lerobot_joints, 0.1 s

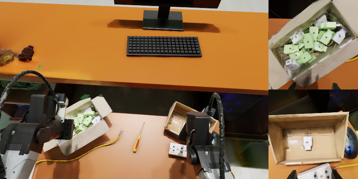R joints 4 99 82 -43 18 27, 432 -250 176, 50 -28 -82, -47 -89 1, 46. L joints 0 104 103 -68 0 0, 414 232 210, 34 1 -94, 0 -100 -1, 47. Camera 250 -20 850, 46 1 -89, 4 -100 1
{"right_j1.pos": 4.1, "right_j2.pos": 98.5, "right_j3.pos": 82.0, "right_j4.pos": -43.1, "right_j5.pos": 18.3, "right_j6.pos": 26.8, "right_grip.pos": 49, "left_j1.pos": 0.1, "left_j2.pos": 104.1, "left_j3.pos": 102.7, "left_j4.pos": -68.4, "left_j5.pos": -0.2, "left_j6.pos": 0.3, "left_grip.pos": 50}

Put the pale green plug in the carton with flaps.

{"right_j1.pos": 4.1, "right_j2.pos": 98.5, "right_j3.pos": 82.0, "right_j4.pos": -43.1, "right_j5.pos": 18.3, "right_j6.pos": 26.8, "right_grip.pos": 50, "left_j1.pos": 0.1, "left_j2.pos": 102.2, "left_j3.pos": 103.3, "left_j4.pos": -68.3, "left_j5.pos": 0.0, "left_j6.pos": 0.3, "left_grip.pos": 51}
